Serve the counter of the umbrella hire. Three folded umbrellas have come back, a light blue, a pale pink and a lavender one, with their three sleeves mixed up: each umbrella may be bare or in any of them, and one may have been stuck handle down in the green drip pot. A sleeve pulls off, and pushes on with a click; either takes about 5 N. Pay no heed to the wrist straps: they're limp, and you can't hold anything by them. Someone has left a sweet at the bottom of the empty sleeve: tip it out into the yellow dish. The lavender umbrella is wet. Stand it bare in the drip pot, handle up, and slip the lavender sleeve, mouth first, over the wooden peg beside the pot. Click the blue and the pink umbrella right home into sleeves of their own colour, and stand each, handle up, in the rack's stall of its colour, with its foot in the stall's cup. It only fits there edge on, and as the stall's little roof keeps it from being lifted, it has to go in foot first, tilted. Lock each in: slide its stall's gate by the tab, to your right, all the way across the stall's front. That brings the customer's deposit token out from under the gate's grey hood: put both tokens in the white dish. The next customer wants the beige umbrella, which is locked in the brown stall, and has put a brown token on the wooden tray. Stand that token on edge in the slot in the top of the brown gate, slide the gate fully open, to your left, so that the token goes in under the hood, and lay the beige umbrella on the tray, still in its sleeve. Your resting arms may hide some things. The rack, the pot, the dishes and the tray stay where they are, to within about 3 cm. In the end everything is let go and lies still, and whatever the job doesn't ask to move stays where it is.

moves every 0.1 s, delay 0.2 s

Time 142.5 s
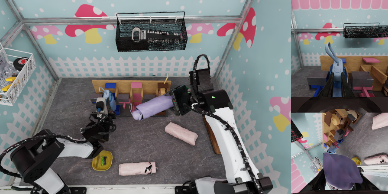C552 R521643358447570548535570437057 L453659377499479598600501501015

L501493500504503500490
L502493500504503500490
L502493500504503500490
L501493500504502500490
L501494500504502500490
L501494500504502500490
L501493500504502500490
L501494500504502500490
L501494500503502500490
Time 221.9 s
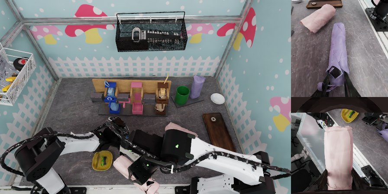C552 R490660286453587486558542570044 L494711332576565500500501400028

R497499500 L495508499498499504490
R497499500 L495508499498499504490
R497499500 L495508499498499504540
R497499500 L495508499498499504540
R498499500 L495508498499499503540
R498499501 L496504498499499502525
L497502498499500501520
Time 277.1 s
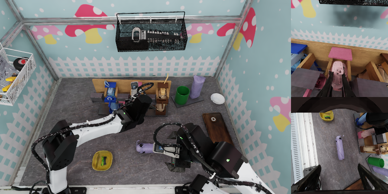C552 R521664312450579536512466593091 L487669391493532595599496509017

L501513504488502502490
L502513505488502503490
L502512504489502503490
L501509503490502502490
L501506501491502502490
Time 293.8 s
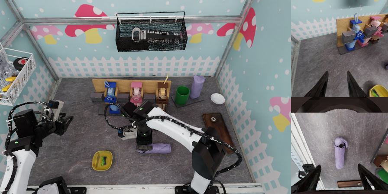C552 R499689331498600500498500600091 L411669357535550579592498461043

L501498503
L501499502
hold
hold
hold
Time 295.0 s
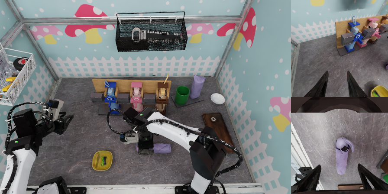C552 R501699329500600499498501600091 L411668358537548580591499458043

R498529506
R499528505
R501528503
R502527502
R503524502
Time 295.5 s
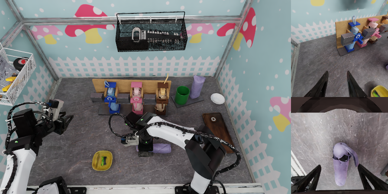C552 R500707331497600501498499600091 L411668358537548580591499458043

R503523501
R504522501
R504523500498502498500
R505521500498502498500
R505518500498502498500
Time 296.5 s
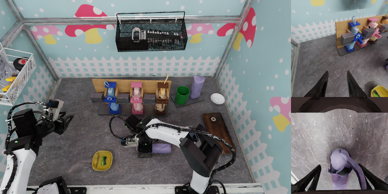C552 R499713331496600502498498600091 L411668358537548580591499458043

R507514498497502497500
R507514498497502497500
R507514498497502497500
R506512498498502498500
R503506499
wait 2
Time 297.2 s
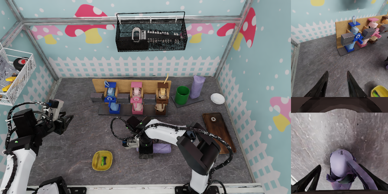C552 R501716331499600500499500600091 L411668358537548580591499458043

hold
hold
R500500500500500500460
R500500500500500500460
R500500500500500500460
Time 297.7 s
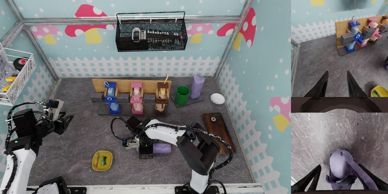C552 R501716331499600500499500600081 L411668358537548580591499458043

R500500500500500500460
R500500499499500500460
R501500499499500500460
R500500500500500500460
R500500499499500500460
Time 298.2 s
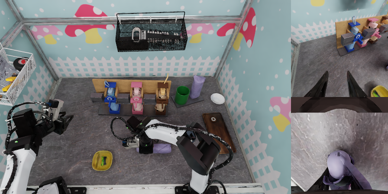C552 R501716331499600501499499600041 L411667358537548580591499458043

R503476501499501501490
R505452503499502502490
R518443511500508507490
R528440519502513514490
R544449521503517519490
R552458520504518520490
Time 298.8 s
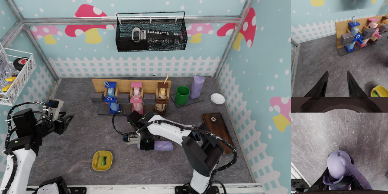C552 R504708334496600501506500600041 L411667358537548580591500458043

R557464517508519524490
R557462518513520527490
R550458526520521529490
R541453536525521530490
R532449551529519530490
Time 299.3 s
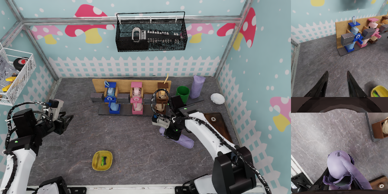C552 R531694343474595515543497590041 L411667358537548580591500458043

R529445561531518529490
R527440570532516528490
R526435576533515527490
R525431583534513524490
R526425587536512520490
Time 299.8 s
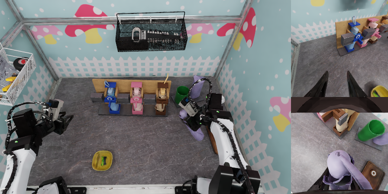C552 R551682360460576551574494567041 L411667358537548580591500458043

R519421590538511517490
R513419591540510515490
R501419586540509514490
R492417581540509513490
R482415570539507513490
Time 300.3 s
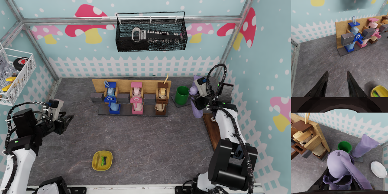C552 R562671390461550577589497546041 L411667358537548580591500458043

R481412561539507514490
R486416546536506513490
R490422535533506511490
R493434522529504507490
R494444514525503505490
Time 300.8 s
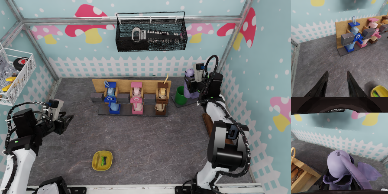C552 R556661413463523590593502537041 L411667358537548580591500458043

R496449508522501502490
R496454505519501501490
R496459503516500500490
R496462502515500499490
R496464502514500499490
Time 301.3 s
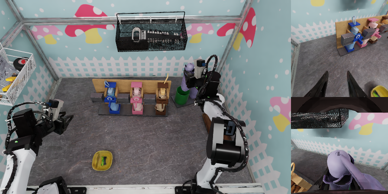C552 R555655417465510593594503535041 L411667358537548580591500458043

R496465502514500499490
R496465502514500499490
R496465502514500499490
R496465502514500499490
R496466502513500499490
R496468502513499499490
R496469501512499499490
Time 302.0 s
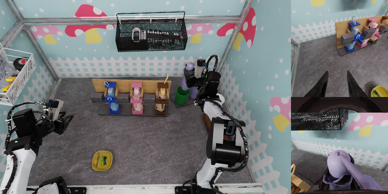C552 R555654417466509594594503534041 L411667358537548580591500458043

R496469501512499499490
R497470501511500499490
R497470501511500499490
R497470501511500499490
R497470501511499498490
R496470501512499498490
R497471501511499499490
R497472501511499499490
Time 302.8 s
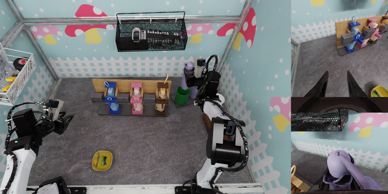C552 R555653417466507594594503534041 L411667358537548580591500458043

R497473501510499499490
R497474501509500499490
R497475501509500499490
R497475501509500499490
R498475501509499499490
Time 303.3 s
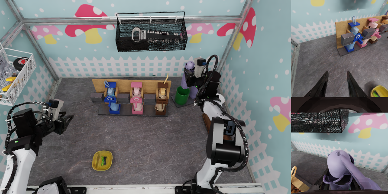C552 R555652417466506594594502534041 L411667358537548580591500458043

R498475501509500499490
R498475501509500499490
R498475501509500499490
R499475501509500499490
R498475500509499499490
R498476500509499499490
R499478500508500499490
R499478500508500499490
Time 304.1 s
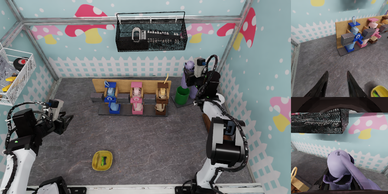C552 R555652418466505594594501534041 L411667358537548580591500458043

R499479500507500499490
R499480500507500499490
R499480500507500499490
R499480500507500499490
R499480500507500499490
R499480500507500499490
R499481500506500499490
R499484500505500499490
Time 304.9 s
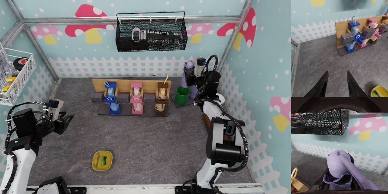C552 R555651418466503594594501534041 L411667358537548580591500458043

R499490499503500499490
R500494499
R500495499
R500495499
R500495499
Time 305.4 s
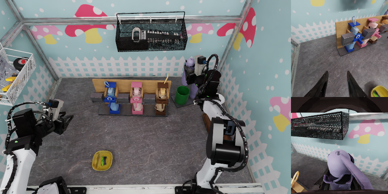C552 R554647418465500594594499535040 L411667358537548580591500458043

R500495499
R500496499
R500496499
R500497499
R500497499
R500497499
R500497499
R500497499
R500512499
R500527499
R500537499
R500552500
R500560502496500501490
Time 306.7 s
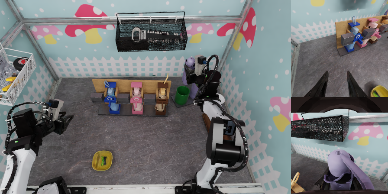C552 R554647418465497594594497534039 L411667358537548580591500458043

R500559501496500501490
R500554500
R500551499
R500549499
R500545498
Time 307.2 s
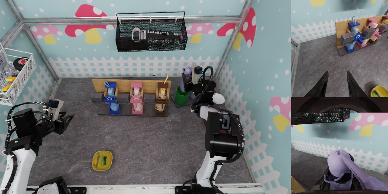C552 R554663418465498594594498535039 L411667358537548580591500458043

R500542497
R499536496
R499534496
R499533496498500500464
R500533496497500500466
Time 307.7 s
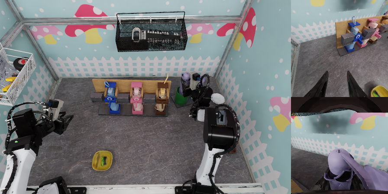C552 R554673419465497594594497534036 L411667358537548580591500458043

R500532496496500500466
R500532496496500501466
R500532495495500501490
R500533495495500501490
R500532495494500501490
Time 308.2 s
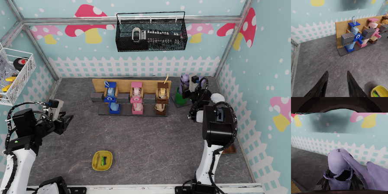C552 R554677419465495594594496535035 L411667358537548580591500458043

R500529495495500501490
R500527494495500501490
R500525494495500501490
R500525495494500501490
R500526495494500501490
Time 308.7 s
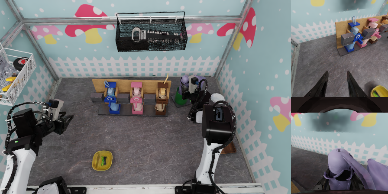C552 R554679419465494594594496535035 L411667358537548580591500458043

R500526495493500501490
R500526495494500501490
R500526495493500501490
R500526495493500501490
R500526495493500501490
R500526495493500501490
R500526495493500501490
R500524496494500501490
R500518497496500500490
R500509499
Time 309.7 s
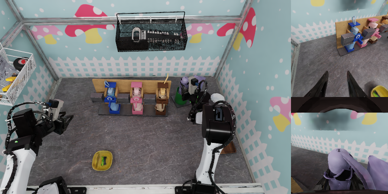C552 R554682418465496594594497535035 L411667358537548580591500458043

R500502499
hold
hold
R500501500500500500524
R500501500500500500524
R500501500500500500521
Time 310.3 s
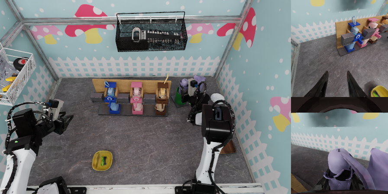C552 R554685418465499594594498535035 L411667358537548580591500458043

R500503500
R500507500497500500500
R500508500496500500500
R508508478496500500500
R517508457496500500500
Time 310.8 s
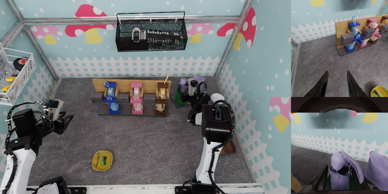C552 R554683418465496594594497535057 L411667358537548580591500458043

R524500451494502497500
R531482458494504493500
R528473472492506489500
R523482477487506487500
R525508483477508485500
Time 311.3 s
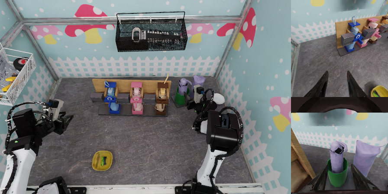C552 R562681404470501596595495530057 L411667358537548580591500458043

R531531488468510482500
R539547495462511478500
R543554498459511474500
R542558491456507472500
R540561483453504472500
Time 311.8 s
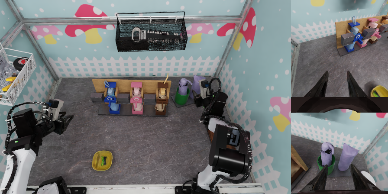C552 R572676402483523596595477522057 L411667358537548580591500458043

R536563470450500473500
R533560460449497474500
R528551449449493476500
R525542443449490477500
R521535438448486480500
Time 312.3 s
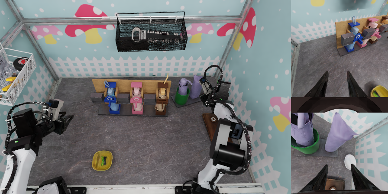C552 R587687401504564576583456533057 L411667358537548580591500458043

R519530435448484483500
R516529438447482486500
R513528440447480488500
R509529449450480492500
R505529454453481495500
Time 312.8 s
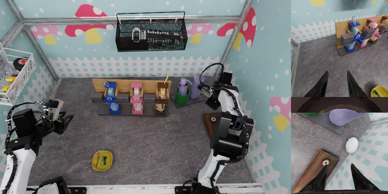C552 R596693390518590539563459566057 L411667358537548580591500458043

R502529461458482497500
R500527467461484498500
R496519469470488500500
R494511471477492502500
R493504470483496503500
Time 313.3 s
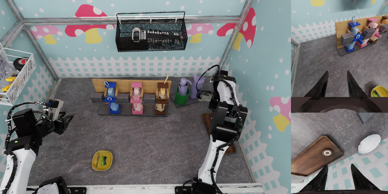C552 R602702385524597505545484588057 L411667358537548580591500458043

R494501475487498503500
R494502477488499503500
R494503478488499503500
R494503478489499503500
R494503479489499504500
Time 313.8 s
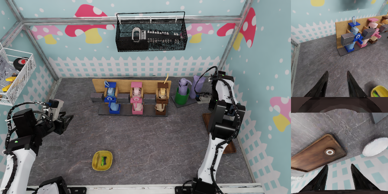C552 R602703383524597499541491591057 L411667358537548580591500458043

R493503479489499504500
R493503479489499504500
R493503479489499504500
R493503479489499504500
R494503479489499504500
R494503480490499503500
R495504483491500503500
R495504485492500503500
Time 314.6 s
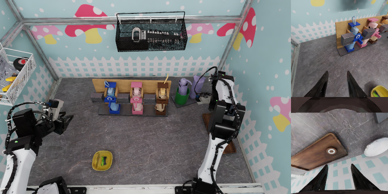C552 R601703382524597497540493591057 L411667358537548580591500458043

R495504485493500503500
R495503486493500503500
R495503486493500502500
R495503486493500502500
R495503486493500502500
R496503486493500502500
R495503486493500503500
R496503487494500502500
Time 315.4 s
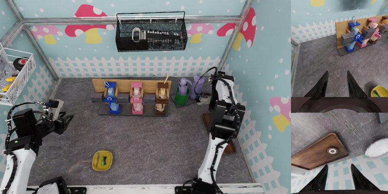C552 R601703381524597495540494591057 L411667358537548580591500458043

R496503489494500502500
R497503489495500502500
R497503489495500502500
R497503490495500502500
R497503490495500502500
R497514487495500502500
R498524484495500502500
R498526484495500502500
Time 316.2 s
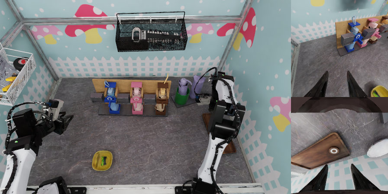C552 R601703381523597494540496591057 L411667358537548580591500458043

R499522488497500501500
R501516494
R501516494
R501512493
R500511494
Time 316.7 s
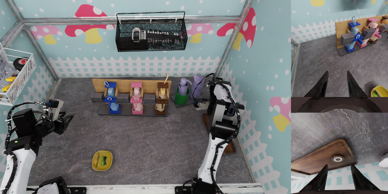C552 R600712378522597491540499592057 L411667358537548580591500458043

R499511493
R499512492497500501500
R499513490496500501500
R499515490496500502500
R499514489496501502500
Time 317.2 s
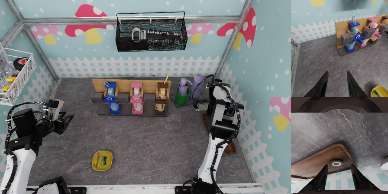C552 R601715379523597493540497592057 L411667358537548580591500458043

R499512489496501502500
R498511489495500502500
R498511489495500502500
R498511489495500502500
R498511489495501502500
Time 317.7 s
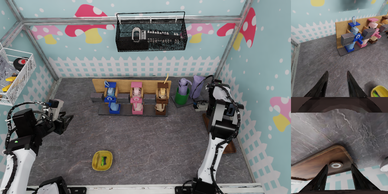C552 R601716379523597494539496592057 L411667358537548580591500458043

R498511489495501502500
R498511489495501502500
R498511489495501502500
R498511489495501502500
R498511489495500502500
R497511489495500502500
R497501489495500502500
R497491489495500502500
R497497489495500502500
R497501490496500502500
R498502494
R498505495
R499507495
R499508496
R499509497
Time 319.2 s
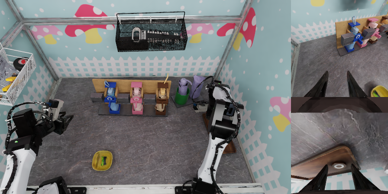C552 R600717377523597491539499592057 L411667358537548580591500458043

R499511497
R499513497
R499513497
R500513497
R499513496
R499513496
R499513495
R499513495
R499513495
R499513495
R499513495498500501460
R499513495498500501460
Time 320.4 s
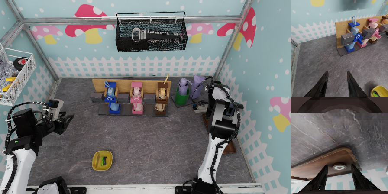C552 R600717377523597491539499592057 L411667358537548580591500458043

R500512499499500501462
R500513498499500501467
R500513498499500501467
R500513498499500501467
R500490498
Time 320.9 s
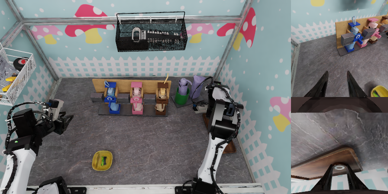C552 R600717376523597490539500592035 L411667358537548580591500458043

R499466498
R495446503503502500490
R489430505506504498490
R476436505511507496490
R466441506516511494490
R453443510524514494490
R449446512529518494490
